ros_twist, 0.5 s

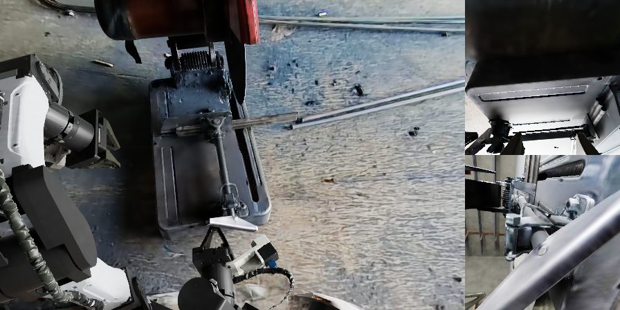R 193 116 102, 88 42 -22, -12 -26 -96, 0. L 238 348 180, 26 -29 -92, 86 50 8, 40. Camera -3 3 742, 49 19 -85, 36 -93 0

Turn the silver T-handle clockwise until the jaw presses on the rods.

right_twist: {linear: {x: 0.018, y: -0.034, z: 0.040}, angular: {x: 0.02, y: 0.00, z: 0.00}}
right_gripper: {position: 0.000}
left_twist: {linear: {x: 0.000, y: 0.000, z: 0.000}, angular: {x: 0.00, y: 0.00, z: 0.00}}
left_gripper: {position: 0.040}
